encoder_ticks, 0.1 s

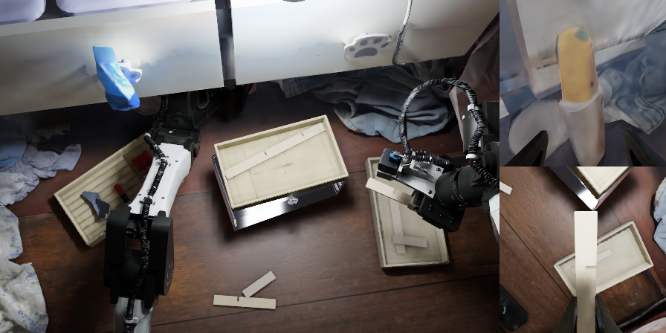R joints -12 93 90 -83 -14 -67, 303 -275 205, 13 21 -97, 83 -56 -1, 17. L joints -16 157 124 13 28 -1, 659 -21 74, 67 -68 -30, -66 -73 18, 71. Camera 143 26 967, 32 -5 -95, -14 -99 0
1910,3107,3077,1108,1893,1282,17,1864,3832,3455,2195,2368,2032,71

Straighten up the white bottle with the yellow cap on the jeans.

1910,3107,3077,1108,1893,1282,11,1858,3865,3518,2153,2359,2025,71
